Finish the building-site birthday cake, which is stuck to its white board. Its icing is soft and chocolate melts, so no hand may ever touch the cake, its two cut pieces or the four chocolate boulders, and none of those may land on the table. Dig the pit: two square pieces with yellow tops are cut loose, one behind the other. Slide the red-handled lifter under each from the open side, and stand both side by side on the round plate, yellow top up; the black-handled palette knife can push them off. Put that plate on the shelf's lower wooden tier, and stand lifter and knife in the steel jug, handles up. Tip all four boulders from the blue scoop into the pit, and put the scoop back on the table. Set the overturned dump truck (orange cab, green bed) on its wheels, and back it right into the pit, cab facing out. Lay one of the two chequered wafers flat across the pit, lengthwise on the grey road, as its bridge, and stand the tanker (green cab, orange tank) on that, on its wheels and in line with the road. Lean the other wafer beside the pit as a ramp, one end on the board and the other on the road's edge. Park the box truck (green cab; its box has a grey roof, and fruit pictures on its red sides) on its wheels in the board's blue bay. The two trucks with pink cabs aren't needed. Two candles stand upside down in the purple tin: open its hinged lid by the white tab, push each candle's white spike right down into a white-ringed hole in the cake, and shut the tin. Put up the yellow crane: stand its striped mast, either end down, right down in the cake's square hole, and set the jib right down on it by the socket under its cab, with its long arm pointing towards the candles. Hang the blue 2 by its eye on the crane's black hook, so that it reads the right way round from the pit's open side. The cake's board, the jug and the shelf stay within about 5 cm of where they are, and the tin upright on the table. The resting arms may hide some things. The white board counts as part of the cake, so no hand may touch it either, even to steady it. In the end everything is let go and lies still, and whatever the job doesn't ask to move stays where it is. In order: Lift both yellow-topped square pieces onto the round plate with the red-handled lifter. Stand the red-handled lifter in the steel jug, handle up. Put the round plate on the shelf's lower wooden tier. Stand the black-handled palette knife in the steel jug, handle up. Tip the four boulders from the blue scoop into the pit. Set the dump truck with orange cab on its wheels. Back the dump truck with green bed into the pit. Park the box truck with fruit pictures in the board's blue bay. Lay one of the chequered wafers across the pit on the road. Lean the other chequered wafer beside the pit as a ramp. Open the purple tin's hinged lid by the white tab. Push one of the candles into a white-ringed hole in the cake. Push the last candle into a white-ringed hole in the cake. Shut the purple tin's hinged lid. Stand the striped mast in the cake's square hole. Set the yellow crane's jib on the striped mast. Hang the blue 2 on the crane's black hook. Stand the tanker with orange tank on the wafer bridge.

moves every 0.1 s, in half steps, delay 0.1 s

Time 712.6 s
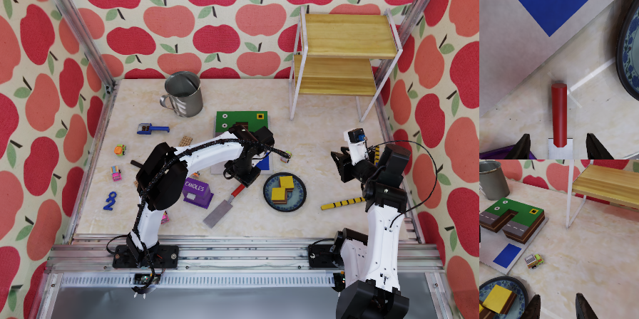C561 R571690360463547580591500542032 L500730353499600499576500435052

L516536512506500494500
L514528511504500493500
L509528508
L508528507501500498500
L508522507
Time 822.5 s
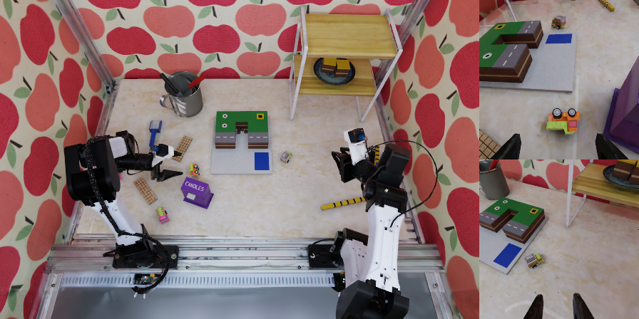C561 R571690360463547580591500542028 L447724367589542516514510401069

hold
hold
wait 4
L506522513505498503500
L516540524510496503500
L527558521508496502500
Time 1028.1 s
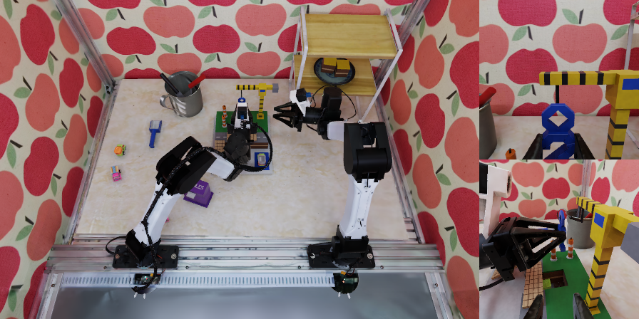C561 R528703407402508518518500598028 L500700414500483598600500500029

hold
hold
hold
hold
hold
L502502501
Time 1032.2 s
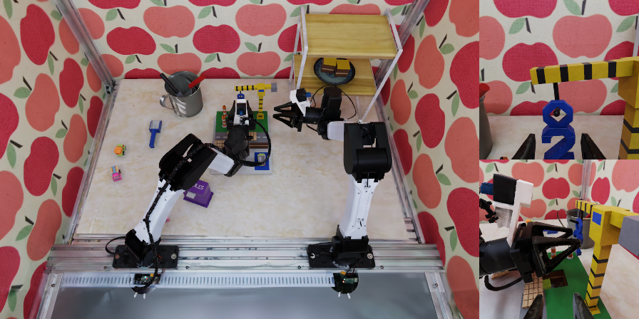C561 R528703407402508518518500598028 L499706420500486599600502500043

L477468423471486501500
L470426430471484499500
L450418444467486496500
L436442452462488498500
L419498460453496504518
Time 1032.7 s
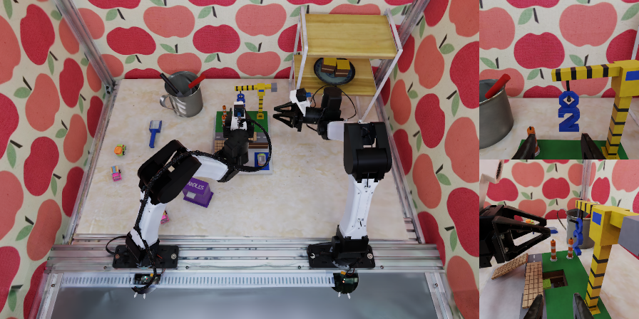C561 R528703407402508518518500598028 L496697407497502600600502503043

L407538468447502510518
L410556476452506511509
L413554478454510507500
L419542475456514504500
L420532473460514501500
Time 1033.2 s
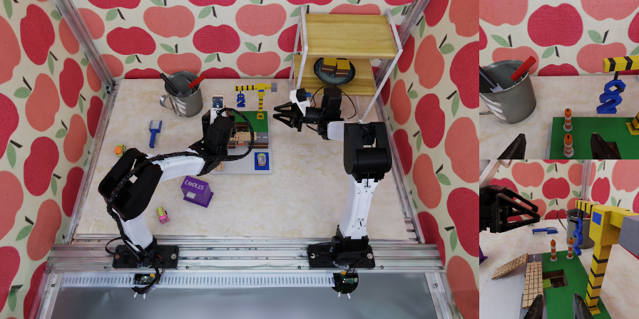C561 R528703407402508518518500598028 L479698405497527596600504502060

L418524474462514501500
L418528474461516502500
L420532473461516502500
L419534472460516504500
L423530470460518504500
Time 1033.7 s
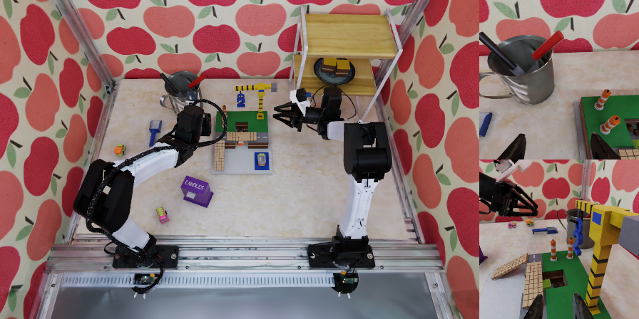C561 R528703407402508518518500598028 L461701404502548588600502497060

L423526472463518503500
L454508479476516502500
L458496484483516501500
L450492486485516502500
L430488488483514501500
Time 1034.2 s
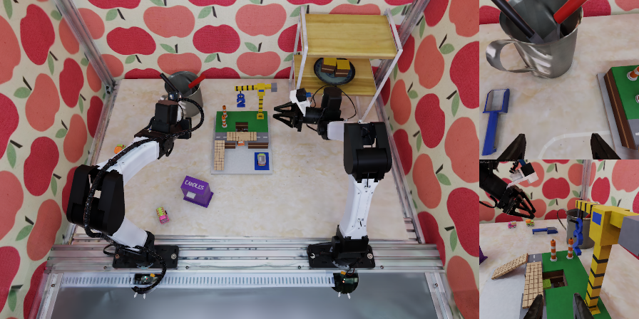C561 R528703407402508518518500598028 L446708401506566575600501491060

L418490485485510502500
L425496478487510502500
L439504470489512503500
L438504467489512503500
L435504465491512504500
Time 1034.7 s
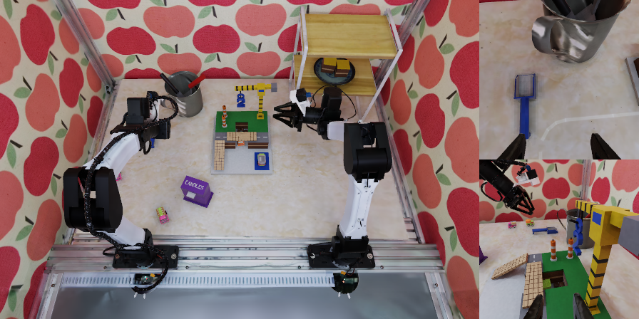C561 R528703407402508518518500598028 L428711399506575566600499491060

L438502467493510503500
L437500469493510503500
L438502467493510503500
L440504468491510504500
L436504471491510504500
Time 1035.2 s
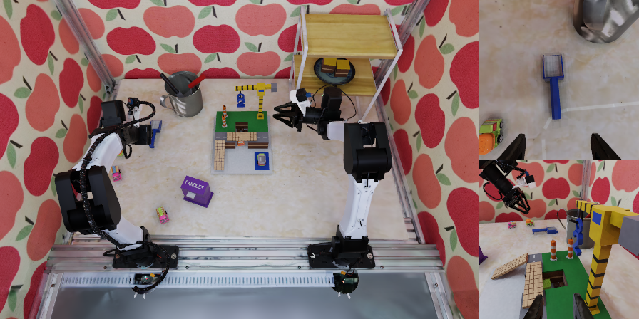C561 R528703407402508518518500598028 L412714393506580560600499491060

L434506474491510504500
L434514474489510503500
L436524471487508502500
L445522471487508502500
L453518477489508503500
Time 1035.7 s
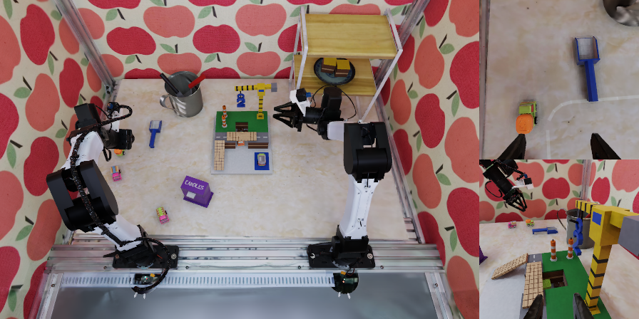C561 R528703407402508518518500598028 L396716389505583556600499492060

L463512480492508502500
L480508486495510501500
L484508488495508501500
L485506491496506500500
L484506492496504500500
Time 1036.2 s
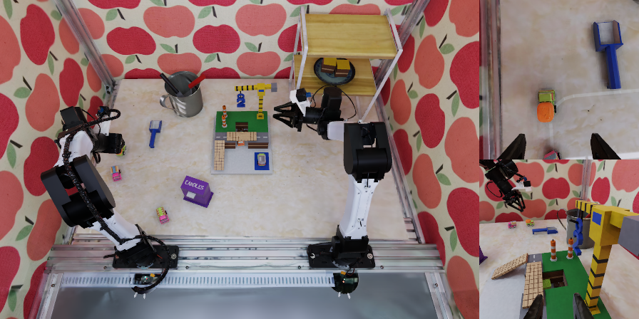C561 R528703407402508518518500598028 L388718386504585552600500491060

L485506491
L489506491
L491506492496504500500
L488506493
L490506494
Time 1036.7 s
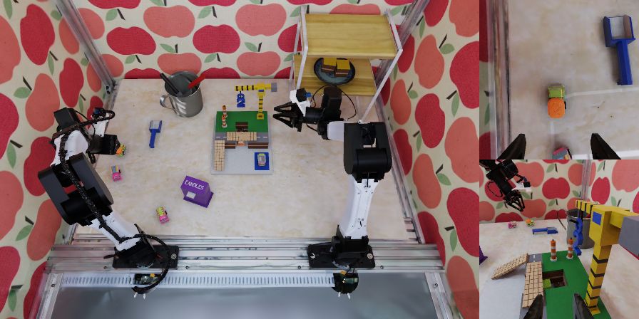C561 R528703407402508518518500598028 L384718385504586551600501492060

L495504492
L501504494
L507502497
L507502497
L507502497
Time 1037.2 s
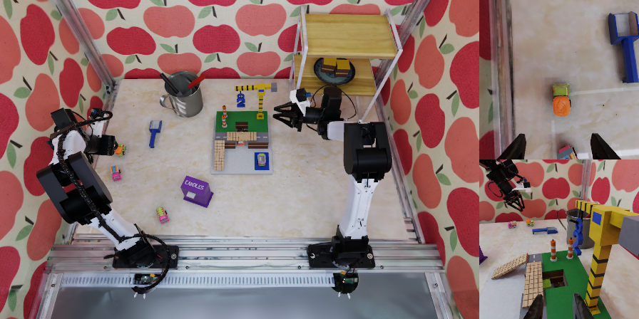C561 R528703407402508518518500598028 L382719384503586550600501492060

L507502497
L505502499
hold
hold
hold
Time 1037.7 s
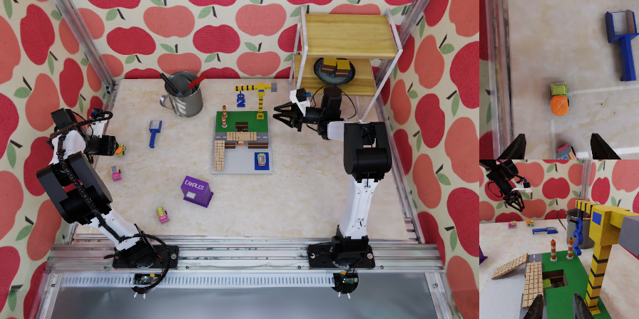C561 R528703407402508518518500598028 L383719384505587550600500490060

hold
L497518512503496502500
L493538526505492503500
L496556530505490503500
L500568523503490502500
L502562515501492503500
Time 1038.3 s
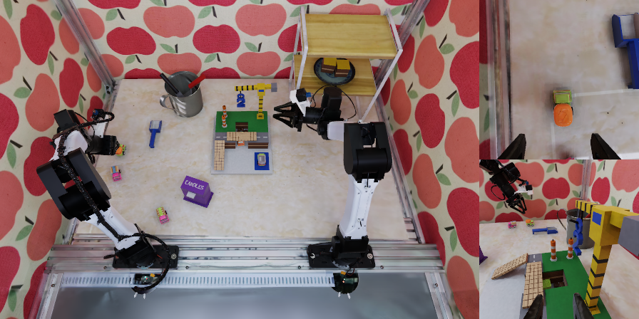C561 R528703407402508518518500598028 L382724387504586551600500492060

L499548513501492503500
L497538512500494504500
L500536507500494504500
L502534501498496503500
L504532498496496502500
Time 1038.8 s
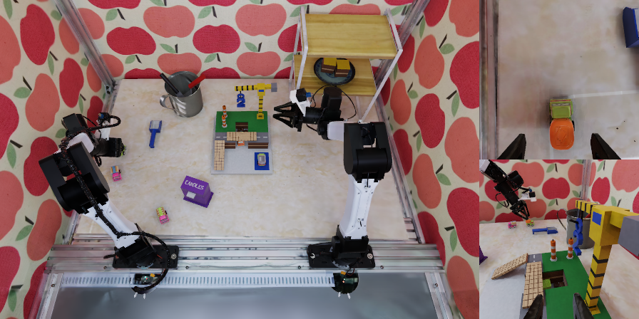C561 R528703407402508518518500598028 L383731390504586552600499493060

L502530497496496502500
L504532498496496502500
L505534496496496502500
L506530494496496502500
L504522493496496502500
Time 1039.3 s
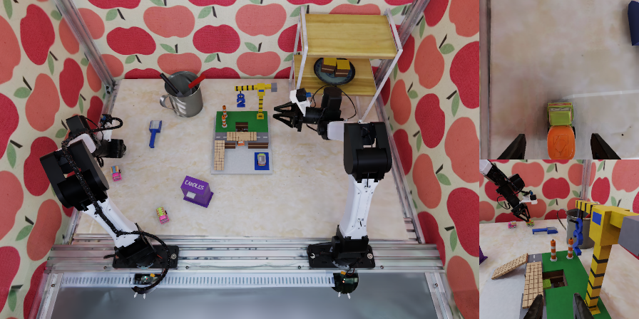C561 R528703407402508518518500598028 L383734390505586551600499493060

L503516495496496502500
L501514494498496503500
L501514494498496503500
L501514494498496503500
L501512494
L500508496
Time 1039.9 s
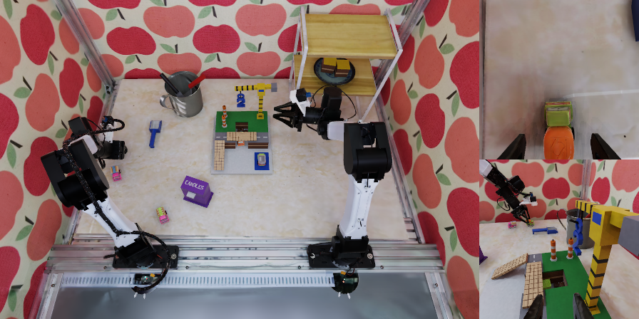C561 R528703407402508518518500598028 L383736390504586550600499494060

hold
hold
hold
hold
hold
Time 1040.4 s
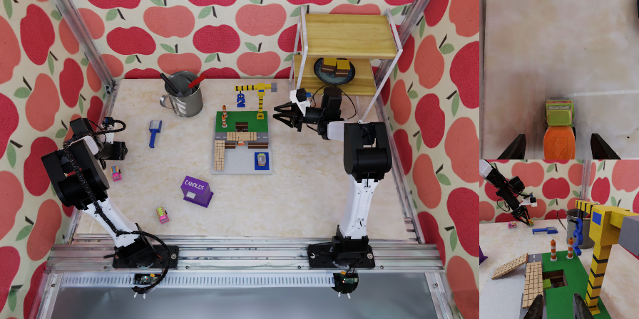C561 R528703407402508518518500598028 L383737390503586550600500495060

L502500501498500499460
L502498501498500499460
L502498501500500500475
L500498500498500499491
L500498500498500499492
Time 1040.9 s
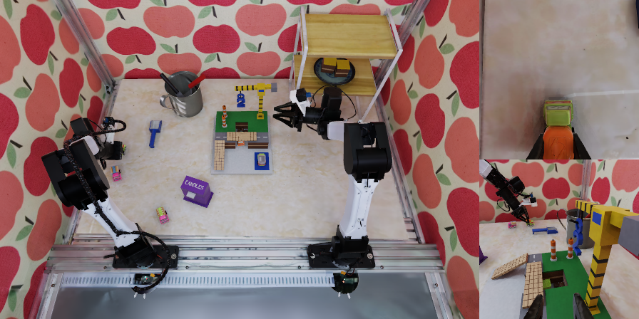C561 R528703407402508518518500598028 L383737390503586550600500495025

L500498500498500499492
hold
hold
hold
hold
hold
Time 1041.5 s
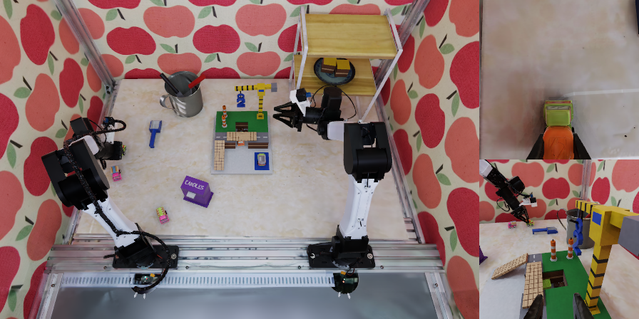C561 R528703407402508518518500598028 L384737389503587549600499495025

L498498503
L498498503
L498498503
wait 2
L505480496498502499490
L511460490495502497490
L532440494495512497490
L551424496499520497490
